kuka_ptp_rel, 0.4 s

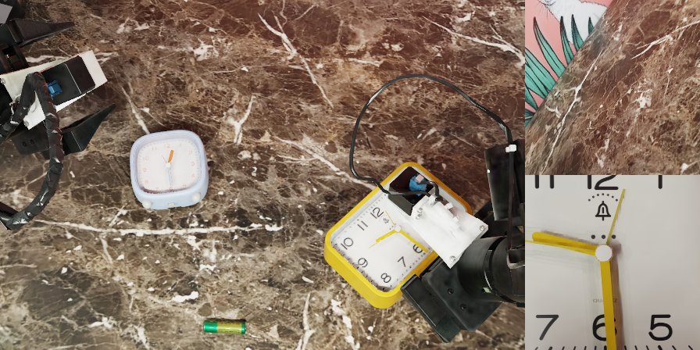R joints 20 89 64 -56 -10 -35, 272 -169 97, 8 22 -97, 84 -55 -5, 87. L joints 3 71 38 2 27 53, 366 242 175, 78 -43 -46, -63 -57 -53, 88. Camera 124 -13 754, 30 8 -95, 25 -97 0

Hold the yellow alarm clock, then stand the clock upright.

R: PTP_REL {A1 -5.02, A2 9.53, A3 11.09, A4 -5.43, A5 -8.48, A6 -18.93}
R: GRIP(68.0)
L: PTP_REL {A1 -4.98, A2 1.76, A3 1.01, A4 1.59, A5 4.43, A6 10.98}
L: GRIP(87.6)
